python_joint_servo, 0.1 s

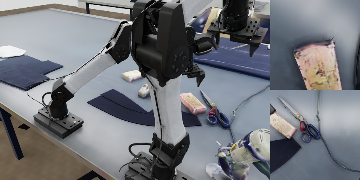R joints -14 76 99 -83 -5 -10, 277 -282 326, 49 -3 -87, -4 -100 1, 95. L joints -39 147 142 -75 -4 -78, 422 -99 80, 19 -6 -98, 61 -78 17, 94. Camera -377 -412 535, 70 52 -50, 59 -80 0
right.servo_j([-0.239, 1.331, 1.720, -1.451, -0.088, -0.180])
right.gripper.move(0.095)
left.servo_j([-0.682, 2.564, 2.482, -1.306, -0.065, -1.353])
left.gripper.move(0.094)

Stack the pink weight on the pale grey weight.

left.servo_j([-0.756, 2.609, 2.558, -1.349, -0.106, -1.591])
left.gripper.move(0.095)
